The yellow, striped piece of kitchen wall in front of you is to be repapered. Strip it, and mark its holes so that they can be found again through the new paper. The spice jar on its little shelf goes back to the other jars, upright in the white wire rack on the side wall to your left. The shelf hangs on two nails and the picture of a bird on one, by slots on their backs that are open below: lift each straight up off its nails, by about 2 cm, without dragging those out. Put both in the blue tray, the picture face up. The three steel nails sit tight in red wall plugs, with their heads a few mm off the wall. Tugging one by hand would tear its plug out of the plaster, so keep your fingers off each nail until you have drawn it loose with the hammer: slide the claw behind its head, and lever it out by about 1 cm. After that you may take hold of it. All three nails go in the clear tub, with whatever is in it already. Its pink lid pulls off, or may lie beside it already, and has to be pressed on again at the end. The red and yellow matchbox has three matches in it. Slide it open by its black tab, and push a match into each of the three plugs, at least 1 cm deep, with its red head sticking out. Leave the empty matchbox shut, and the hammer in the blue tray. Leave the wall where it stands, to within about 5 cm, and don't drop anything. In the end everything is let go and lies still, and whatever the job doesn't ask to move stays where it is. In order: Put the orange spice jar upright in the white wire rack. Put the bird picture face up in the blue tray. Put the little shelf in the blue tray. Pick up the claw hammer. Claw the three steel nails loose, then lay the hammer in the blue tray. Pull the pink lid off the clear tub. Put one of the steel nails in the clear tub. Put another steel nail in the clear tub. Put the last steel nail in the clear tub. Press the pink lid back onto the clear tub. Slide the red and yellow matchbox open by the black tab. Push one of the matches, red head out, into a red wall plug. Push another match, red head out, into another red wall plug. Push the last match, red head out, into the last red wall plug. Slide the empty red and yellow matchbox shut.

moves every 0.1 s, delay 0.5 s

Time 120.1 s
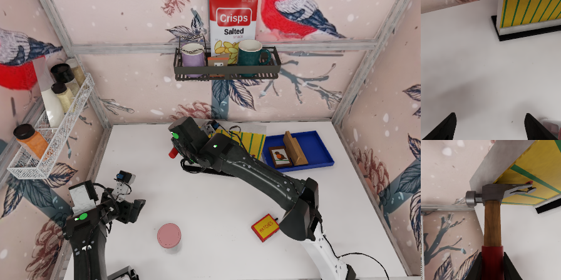C550 R475658383463559572554577465022 L437684344530566569592500460077

R487513500506496493490
R487514501505495493490
R490517501503497493490
R493520501501499493490
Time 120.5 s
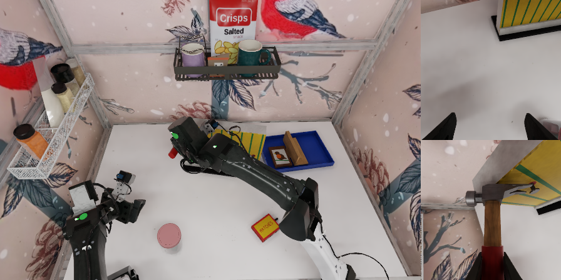C550 R474657383462558572556576468022 L437684344530566569592500460077

R494522500500500494490
R495523500500500494490
R495524500499500494490
R496525499499501494490
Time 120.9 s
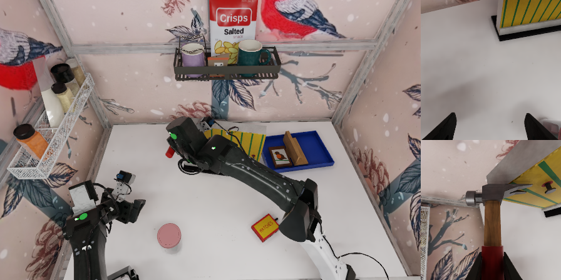C550 R471654383459553574558578476022 L437684344530566569592500460077

R496526499498501494490
R496526499498501494490
R497526499498501494490
R497526499498501494490
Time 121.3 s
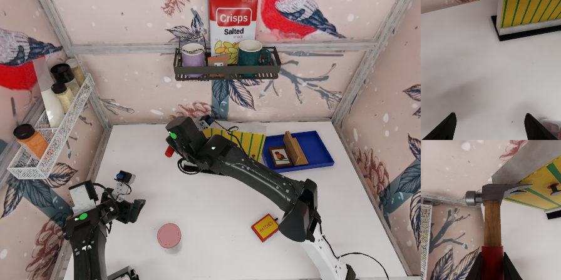C550 R471653384458552575559578479022 L437684344530566569592500460077

R497526499498501494490
R497526499498501494490
R497526499498501494490
R497525500498501494490
R498523500498501495490
R500515500499501497490
R502506500
hold
R501496501
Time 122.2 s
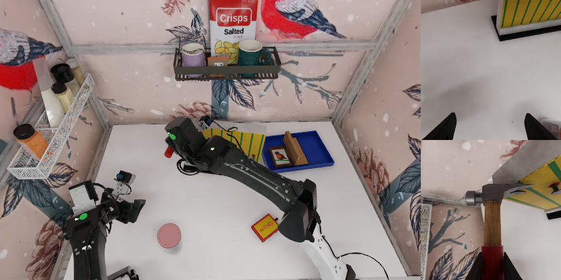C550 R470654383459552575560577479022 L437684344530566569592500460077

R501496501
R501497500
R501497500
R501497500
